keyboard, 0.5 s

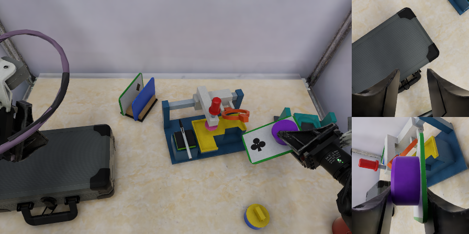R 290 520 337, -38 20 90, 52 85 3, 34. L -265 398 257, 31 64 70, 91 1 -41, 38. Camera 719, 1 79 61, 100 -2 0

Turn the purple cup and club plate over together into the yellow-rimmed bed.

R> a17 f36 w9 k5 q3 j17 x34
